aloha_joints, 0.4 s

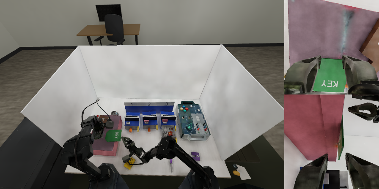R joints 67 49 21 16 -70 -97, 267 223 110, 61 79 -1, 0 2 100, 28. L joints 18 -2 38 -2 53 100, 281 380 158, 1 0 -100, 99 14 1, 42. Camera -123 36 1010, 69 4 -72, 3 -100 -3
[0.317, -0.030, 0.671, -0.027, 0.917, 1.748, 0.64, 1.169, 0.859, 0.367, 0.286, -1.225, -1.690, 0.43]

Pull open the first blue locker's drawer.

[0.317, -0.029, 0.671, -0.027, 0.917, 1.748, 0.63, 1.170, 0.840, 0.378, 0.285, -1.224, -1.683, 0.44]
